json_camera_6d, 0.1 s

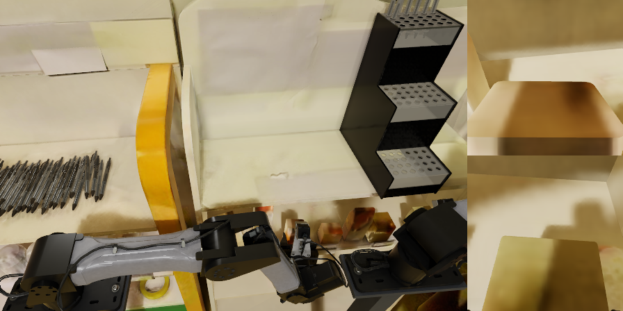R 591 213 881, -8 -21 97, 99 -13 5, 92. L 179 242 850, 4 -49 87, 100 4 -2, 52. Camera 540, -1 -72 -69
{"right": {"position": [0.591, 0.213, 0.881], "rotation": [-0.115, -0.969, -0.220, 0.990, -0.130, 0.054], "gripper": 0.092}, "left": {"position": [0.179, 0.242, 0.850], "rotation": [0.024, -0.869, -0.495, 0.999, 0.038, -0.019], "gripper": 0.052}}

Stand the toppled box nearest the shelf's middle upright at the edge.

{"right": {"position": [0.579, 0.217, 0.880], "rotation": [-0.067, -0.970, -0.234, 0.991, -0.093, 0.101], "gripper": 0.092}, "left": {"position": [0.186, 0.233, 0.874], "rotation": [0.011, -0.821, -0.571, 1.000, 0.025, -0.017], "gripper": 0.049}}
